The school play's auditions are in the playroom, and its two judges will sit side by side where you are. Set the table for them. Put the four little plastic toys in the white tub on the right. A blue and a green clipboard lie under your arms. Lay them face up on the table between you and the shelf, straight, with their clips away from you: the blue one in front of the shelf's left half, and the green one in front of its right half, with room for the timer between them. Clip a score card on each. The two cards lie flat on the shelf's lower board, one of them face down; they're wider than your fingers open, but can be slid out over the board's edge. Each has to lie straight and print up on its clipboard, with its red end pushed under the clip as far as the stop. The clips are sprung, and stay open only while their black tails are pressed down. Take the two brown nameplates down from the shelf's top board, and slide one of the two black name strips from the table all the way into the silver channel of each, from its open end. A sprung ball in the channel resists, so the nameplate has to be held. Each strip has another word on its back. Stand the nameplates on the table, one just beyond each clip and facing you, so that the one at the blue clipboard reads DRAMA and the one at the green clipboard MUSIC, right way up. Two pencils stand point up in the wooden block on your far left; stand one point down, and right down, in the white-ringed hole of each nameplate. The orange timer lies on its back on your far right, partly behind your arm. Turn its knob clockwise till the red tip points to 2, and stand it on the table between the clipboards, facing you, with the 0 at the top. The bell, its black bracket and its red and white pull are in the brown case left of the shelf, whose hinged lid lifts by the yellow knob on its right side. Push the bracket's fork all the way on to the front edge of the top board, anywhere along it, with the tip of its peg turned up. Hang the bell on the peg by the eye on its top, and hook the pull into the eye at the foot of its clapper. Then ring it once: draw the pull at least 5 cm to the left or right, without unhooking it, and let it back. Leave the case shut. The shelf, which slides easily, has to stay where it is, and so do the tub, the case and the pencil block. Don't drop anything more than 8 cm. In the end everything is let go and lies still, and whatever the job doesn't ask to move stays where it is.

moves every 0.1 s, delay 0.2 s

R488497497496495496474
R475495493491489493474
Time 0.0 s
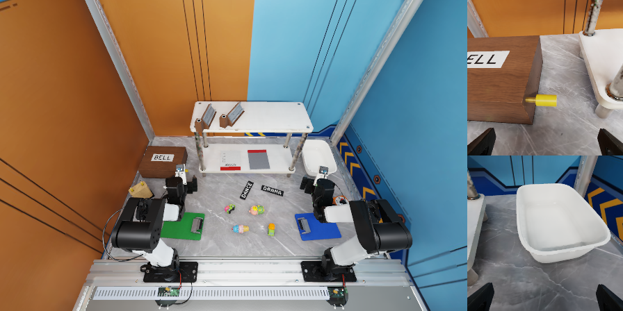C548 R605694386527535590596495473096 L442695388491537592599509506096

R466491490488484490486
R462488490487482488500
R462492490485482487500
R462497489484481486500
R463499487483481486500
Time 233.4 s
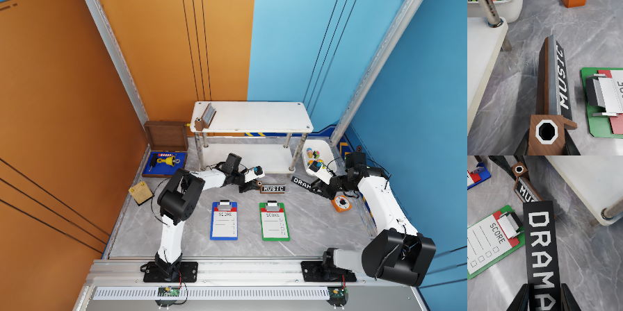C548 R585672359450579535557499582030 L534700376583556506506502400027

L509516489498506495490
L508514487498506496490
L507515486497506496490
L506516485497506496490
L505518485497506496490
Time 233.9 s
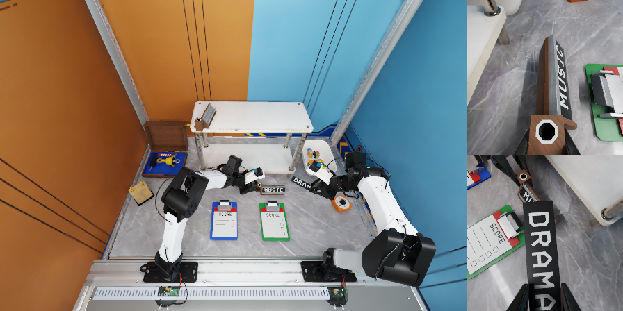C548 R585672359450579535557499582030 L535703377584554506506502400027

L505521484496506497490
L505519484496506497490
L505515484497506497490
L505512484497506497490
L505510484497506497490
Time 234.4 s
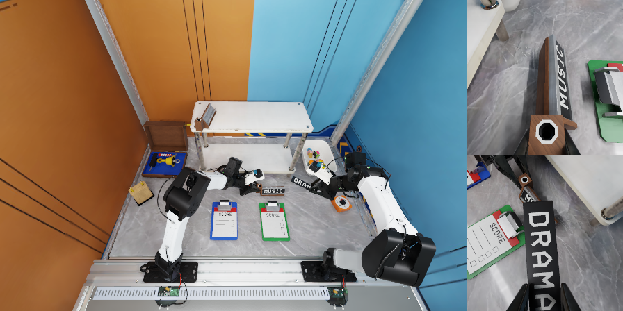C548 R585672359450579535557499582030 L535706378584554506506502400027

L505510484497506497490
L505510484497506497490
L505510484497506497490
L504509486497506497490
L503506490498504498490
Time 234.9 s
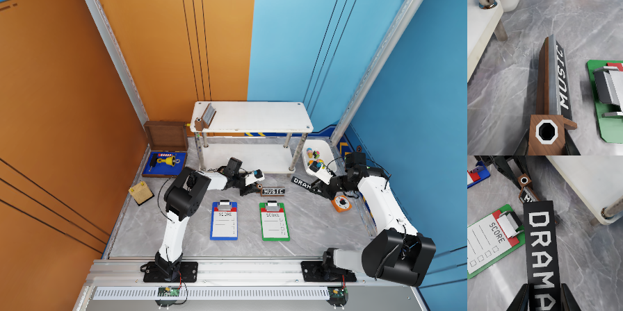C548 R585672359450579535557499582030 L536707376584553505504502400027

L501503495
L500502497
hold
hold
hold
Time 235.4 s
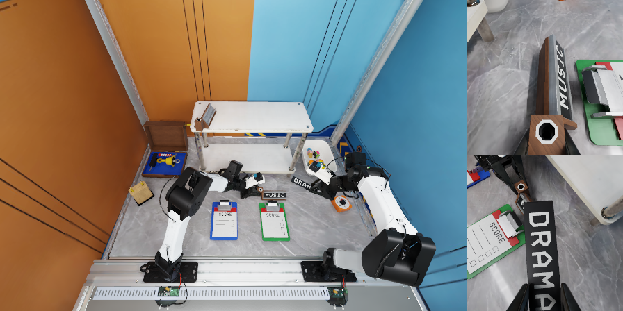C548 R585672359450579535557499582030 L537708374586551501501499400027

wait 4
L499501500500500500526
L499501501500500500526
L499501501500500501523
L498503501
L493497501
L489492501
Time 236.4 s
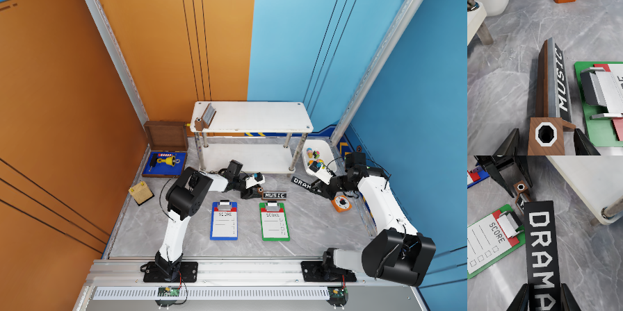C548 R585673359450579535557499582030 L537707373586550500500501400052

L482481501
L477469501
L469453501500494500500
L464442499501491499500
L461439495501484499500
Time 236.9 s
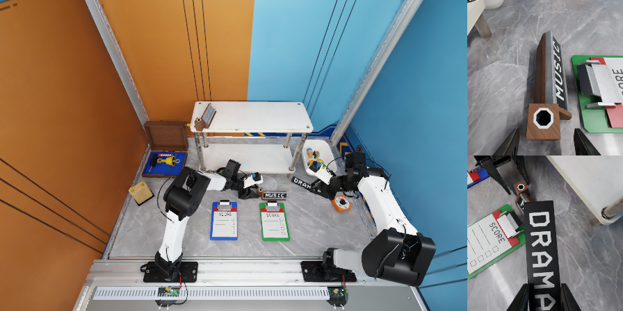C548 R585673359450579535557499582030 L532704373585552500501499400052

L460440495500478500500
L459445497498473501500
L457446503498470501500
L455449508497468501500
L453451509496467502500
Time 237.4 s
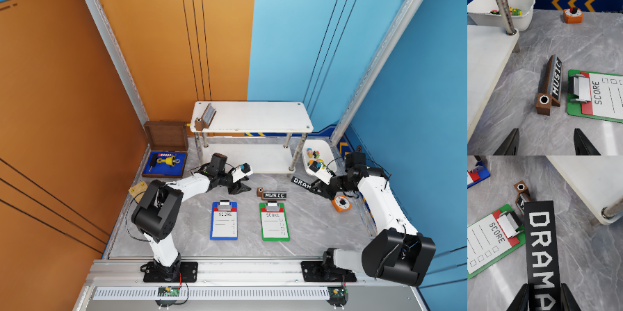C548 R585673359450579535557499582030 L520683370585549517518502402052

L452453509495466502500
L450454509495466502500
L449452511496466502500
L448446514497465501500
L447442516499465501500
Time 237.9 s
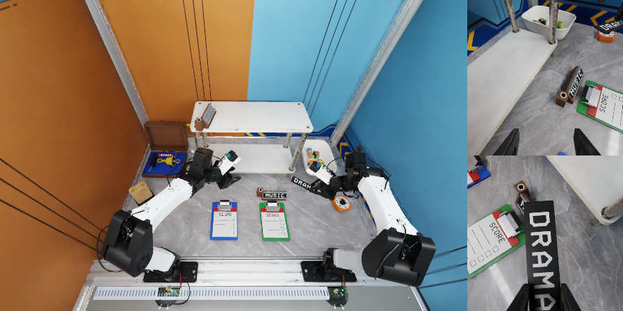C548 R585673359450579535557499582030 L505664371575550543550501413052

L446442516499465500500
L444443517499465500500
L443444517498465500500
L442443518498465500500
L441445519498465500500
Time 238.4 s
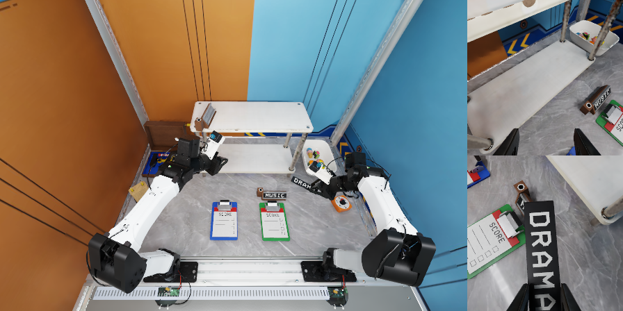C548 R585673359450579535557499582030 L490643378555550567577500436052

L441450522497465501500
L441456523496466501500
L455473514496474501500
L468488504496482501500
L479501496496488501500
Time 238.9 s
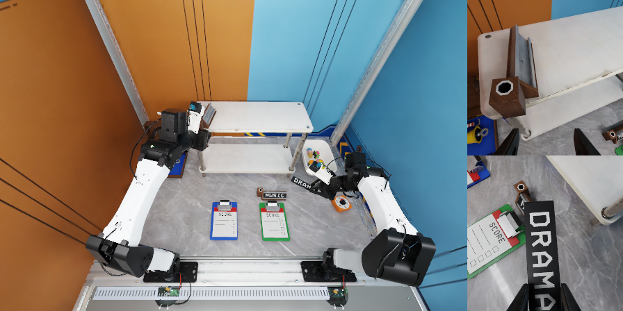C548 R585673359450579535557499582030 L473619388530548582594500466052

L484499497498491501500
L486494498500492501500
L487492499501493500500
L489491500502494500500
L492494500502496500500
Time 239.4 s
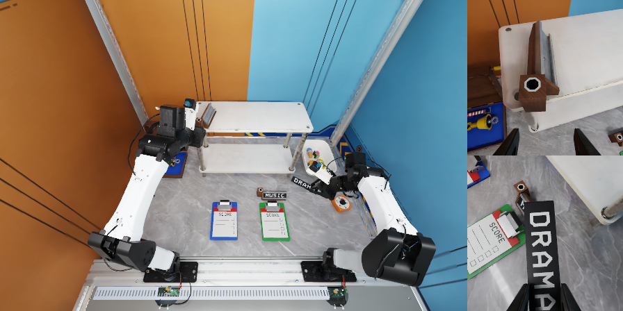C548 R585673359450579535557499582030 L469620388522552582597500474052

L496497500
L499497499
L500497499
L501497499
L501497499
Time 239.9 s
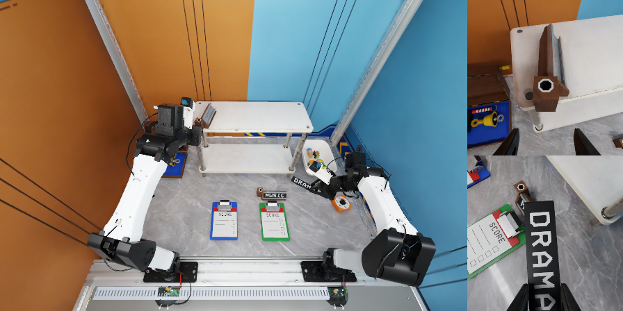C548 R585673359450579535557499582030 L467619388518552584598500479052

L501497499
L501497499
L501497499
L501497499
L501497499
L500498499
L500498499
L500498499
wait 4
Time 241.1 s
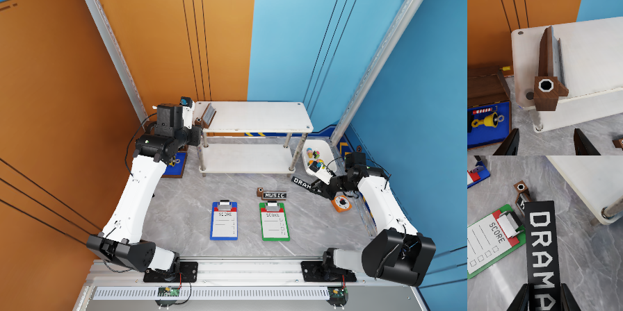C548 R585673359450579535557499582030 L466618388518551584598500479052

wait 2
L502504508
L503506515
L504508521
L505509524
L505508522
L504504516
L503501513
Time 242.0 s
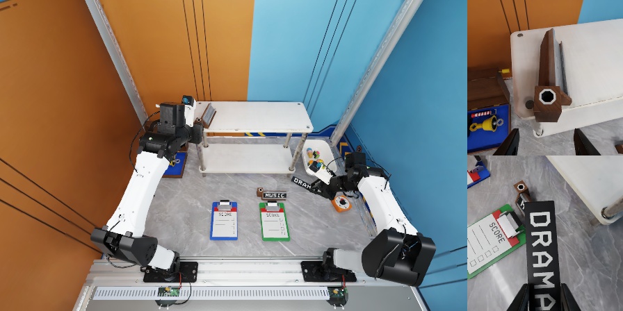C548 R585673359450579535557499582030 L467620393518551584598500479052

L503500513
L504502514
L504505515
L504506515
L504505513
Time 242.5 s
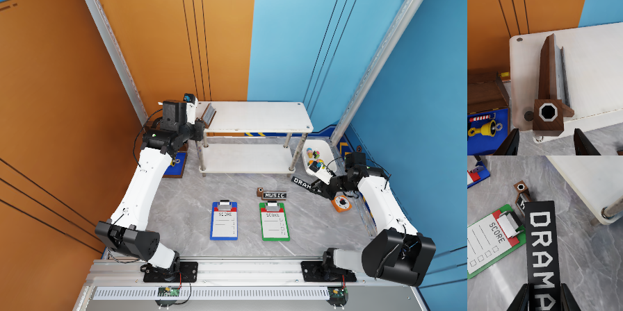C548 R585673359450579535557499582030 L468620396518550585598500479052

L503503510
L502502507
L502502506
L502502506
L502503506
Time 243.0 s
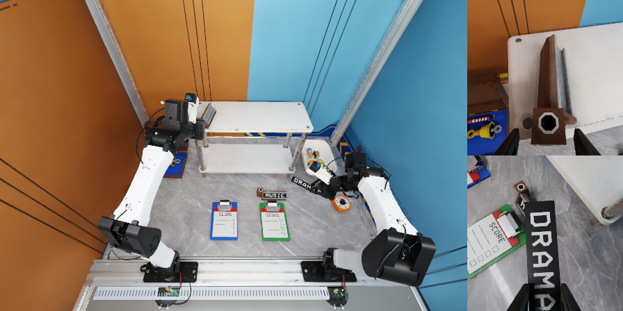C548 R585673359450579535557499582030 L468620398518550585598500479052

L502503505
L502503503
L501501501
hold
hold
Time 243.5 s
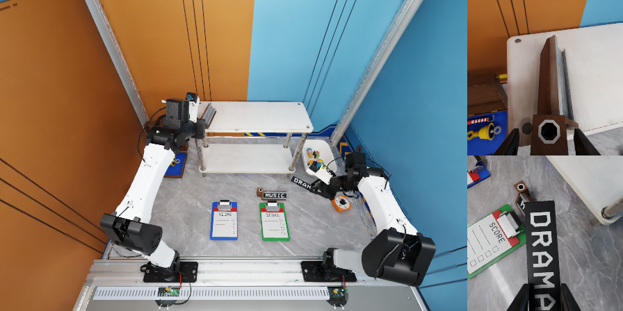C548 R585673359450579535557499582030 L468621399518551584598500479052

hold
hold
hold
L500501499499500500460
L500501499499500500460
L500501500499500500467
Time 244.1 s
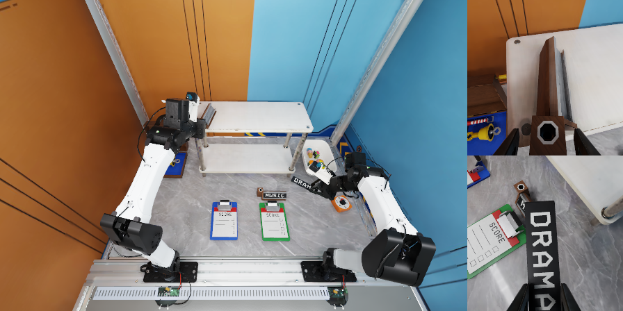C548 R585673359450579535557499582030 L469621399518551584598500479033

L500502500499500500474
L500502500499500500474
L500502500499500500474
R494497506505494499490 L499490494
R487493511509488498490 L498478489
R482490516513483496490 L495475475
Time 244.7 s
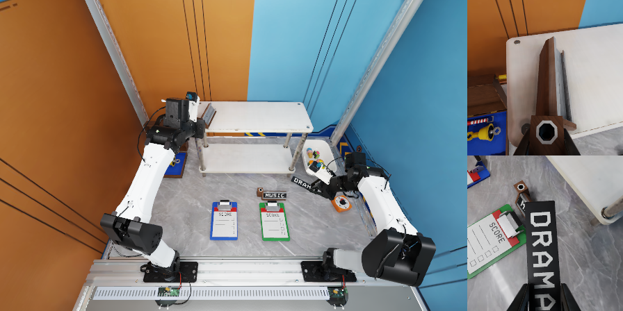C548 R585673359450579535557499582030 L469620399518551584598500479027

R479486519516480496490 L492476464
R485484517515484497490 L493484467
R487483517515486498490 L492484460503500500490
R487483516515486498490 L491485456504500499490
R485483517515485498490 L491489454504500499490
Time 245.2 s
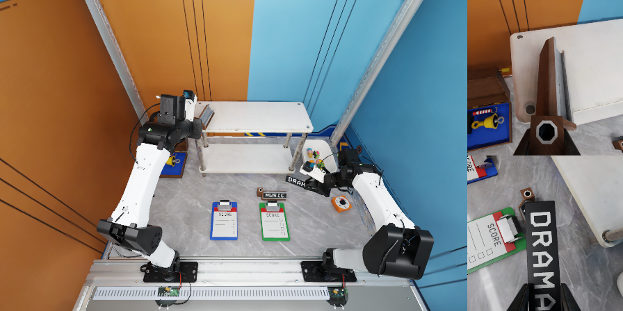C548 R579672363448578534541488590030 L467615391518554582598500479027

R482482519516483497490 L500485453503503499490
R481481520518481497490 L509481455503506498490
R484482517515484498490 L511483466503506498490
R484482516516484498490 L520485468501511496490
R483482517516483498490 L526483467501514495490
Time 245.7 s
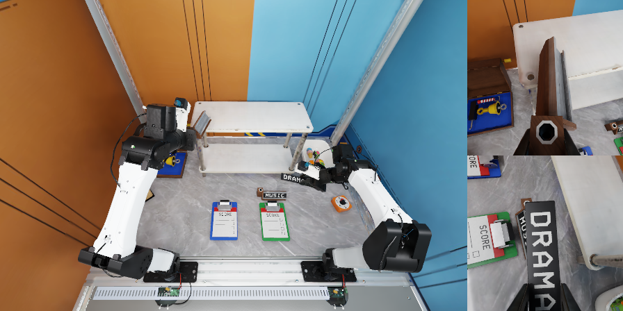C548 R574669367444575535523474594030 L466613375521555581597500475027

R483483515515484498490 L526481468502515494490
R482482517516483498490 L530489470502519493490
R480481518517481498490 L530497473501521492490
R478479520519479497490 L533511478500525492490
R477479521520478497490 L535522483499527492490
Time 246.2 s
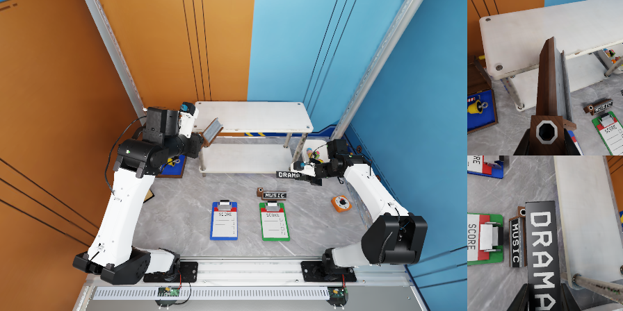C548 R569667371441573534507462592030 L474612367535557574592494461027

R483482515516483498490 L527516490501521493490
R484483514515484499490 L524514494504519493490
R484484513514485499490 L522513496507519492490
R483484513514485499490 L521516495507519492490
R481484510513486499490 L521519495506519492490
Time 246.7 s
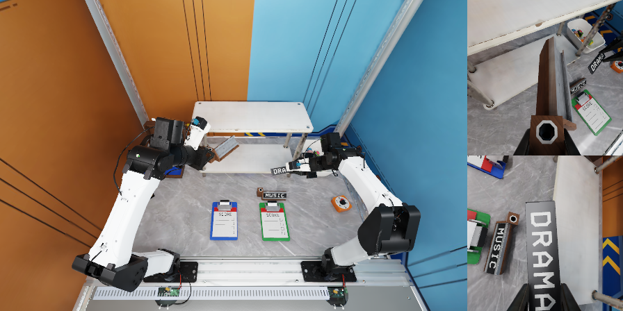C548 R563664377437570533487448585030 L483625362555561557579484441027

R481485508511488499490 L521520496507520491490
R480486506510489499490 L520523495507520491490
R485488505508492500490 L516511496508516492490
R485490502507495501490 L515511495508515492490
R485490500505497501490 L516514495508516491490
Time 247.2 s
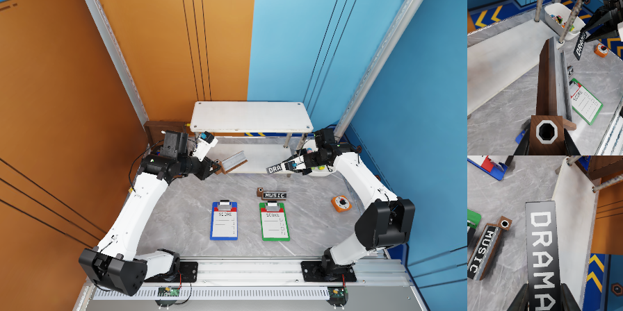C548 R557661379434568531473440576030 L489642361569560541564475428027

R482491498504498501490 L515524495506516492490
R486493497503499501490 L513519494505514493490
R493493499503500500490 L513514496506513493490
R498493500503501500490 L512512497506512493490
R500492500503501500490 L511514497504511494490
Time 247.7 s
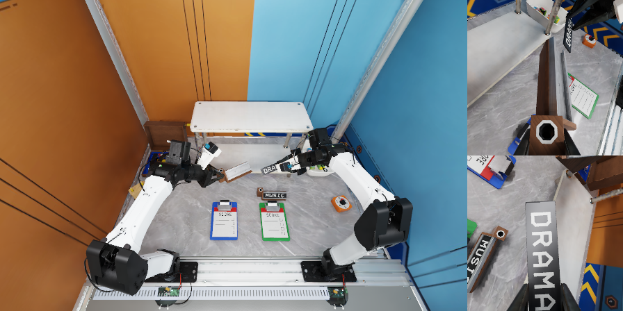C548 R552661379432567529471439573030 L492651360576556533554473420027

R500492500503501500490 L509513496503510495490
R500493500503501500490 L508509496503508495490
R500493500503501500490 L507506495503507495490
R500493500503501500490 L507505495503507495490
R499495499 L507506496502507495490
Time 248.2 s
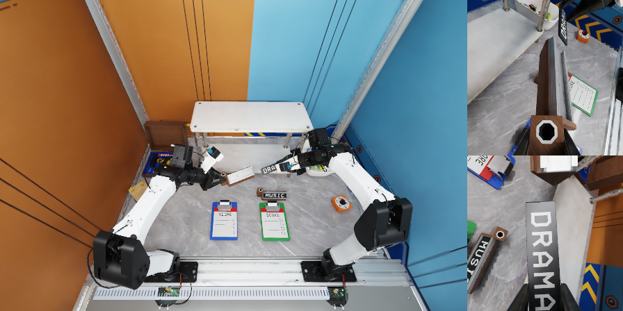C548 R552660379432567530472438573030 L493658360580554527547473416027

L507507495502507495490
L506508494501506495490
L506504494501505496490
L505501495501505496490
L505498495502504496490
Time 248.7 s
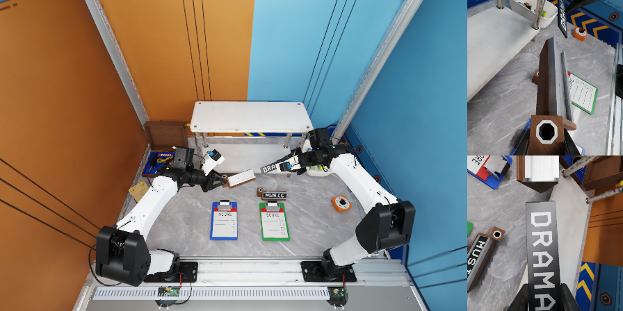C548 R551659379432566532472437572030 L494661360582553524543473414027

L505498495502504496490
L504497495502504496490
L504498494501504496490
L503498494501503496490
L502498496500502497490
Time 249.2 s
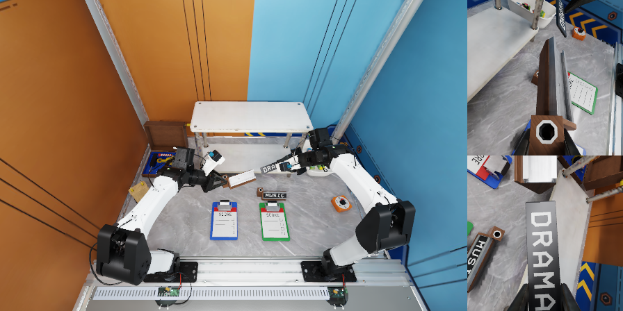C548 R551659379432566532472437572030 L495662360582552523541473413027

L501497497
L501495499
L500496499
L500497500
L499497500
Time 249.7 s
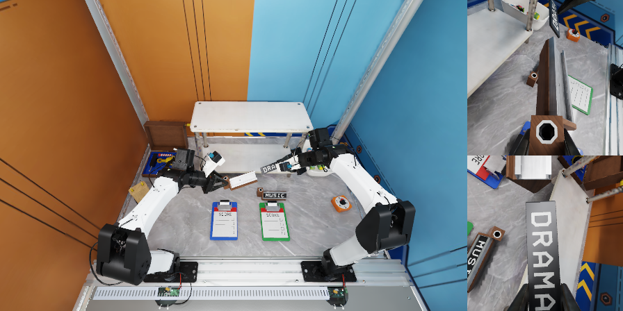C548 R551659379432566532472437572030 L496662359585549521538471412027

L499498500
hold
hold
hold
hold
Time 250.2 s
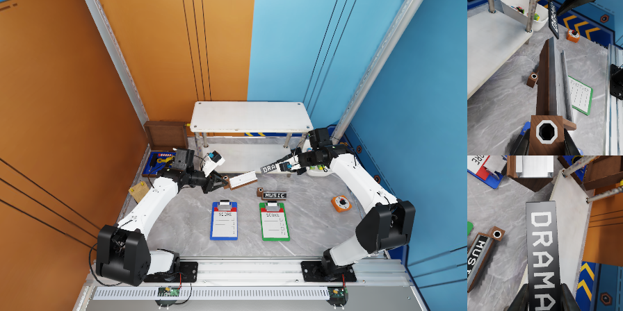C548 R551659379432566532472437572030 L496661359585549521538472412027

R499501498
R497502496499501501490
R496502495
R495500494499501502490
R496496494
R496495494501502502490
R495494495
R494494496
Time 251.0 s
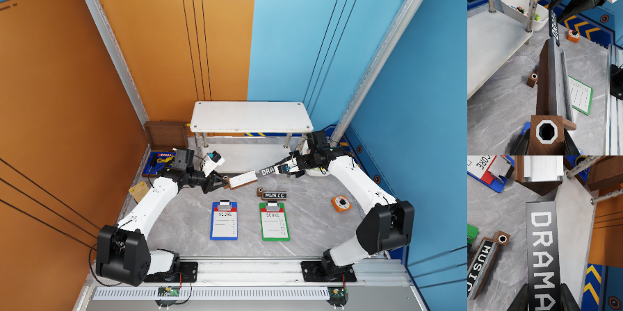C548 R550662376432566530474439575030 L495661359585549521538472412027

R494494498
R495495498
R495495498
R495495498
R497494499
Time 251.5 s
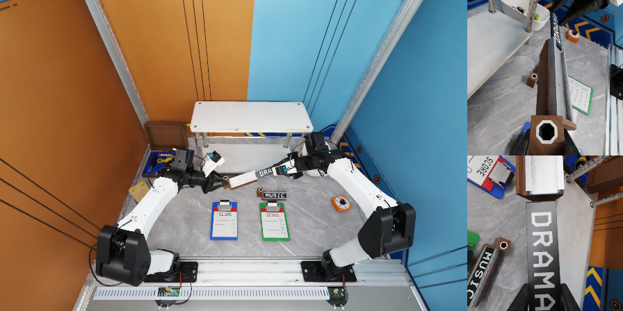C548 R547661375431566530474439575030 L495661359585549521538472412027

R499494500
R501494501
R501494501
R501494501
R500495500
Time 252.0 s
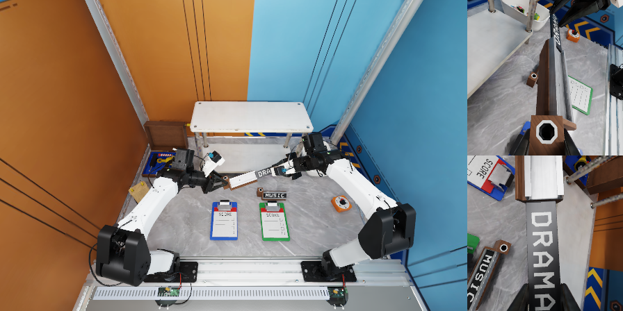C548 R546661375431566530475439575030 L495662359585549521538472412027

R500496500
R500498500
hold
hold
hold
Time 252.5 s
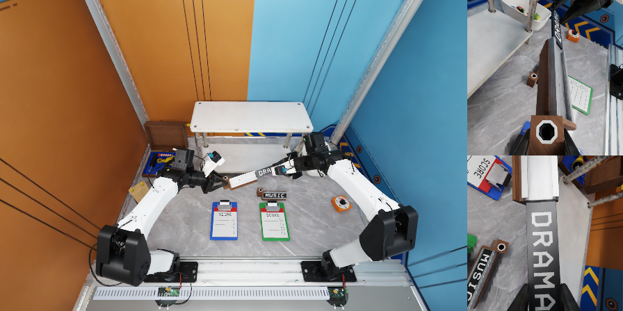C548 R546660375431565532475437574030 L495661359585549521538472412027

R499501500
R498501499
R497501499
R496501498
R497501498
R497501498
R497500498
R497500498
R496500498
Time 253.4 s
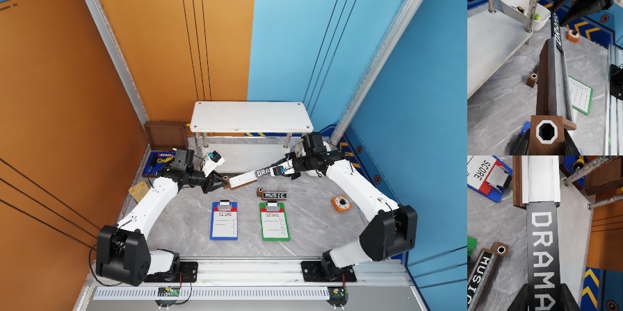C548 R545660374431565532475438574030 L495661359585549521538472412027

R495500497
R493500497
R493500496
R493500496
R493500497
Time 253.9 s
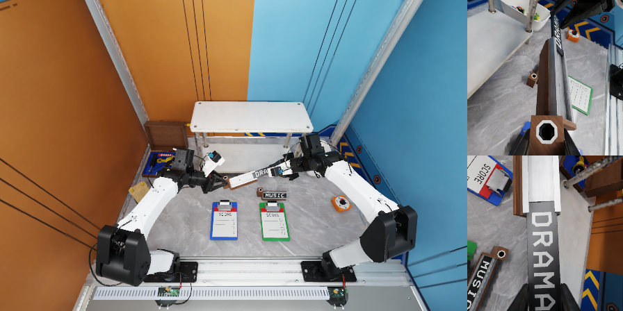C548 R542660373431565532475438574030 L495661359585549521538472412027

R496500498
R498500499
hold
hold
R498500500500500501509
